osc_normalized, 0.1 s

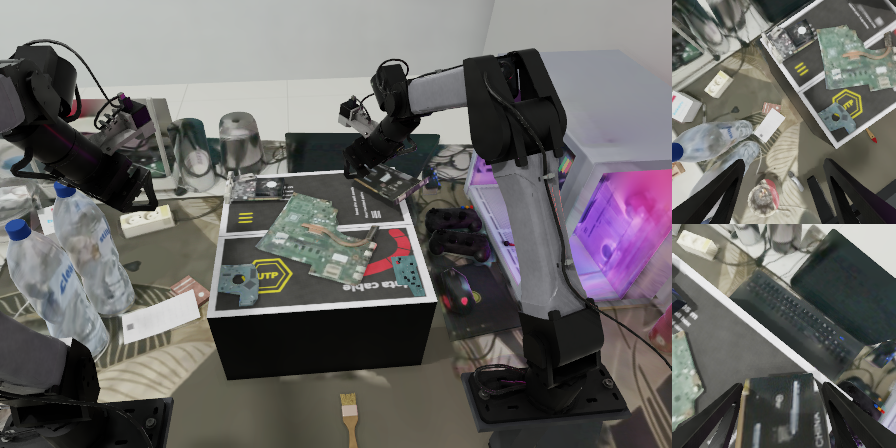R 525 -123 252, 41 34 -85, 64 -77 0, 84. L 292 274 386, 38 -26 -89, -57 -82 0, 86. Camera -266 8 820, 73 -7 -68, -9 -100 0

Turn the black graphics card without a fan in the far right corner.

[-0.010, 0.019, 0.009, 0.003, -0.003, 0.111, 0.07, 0.000, 0.000, 0.000, 0.000, 0.000, 0.000, -0.88]
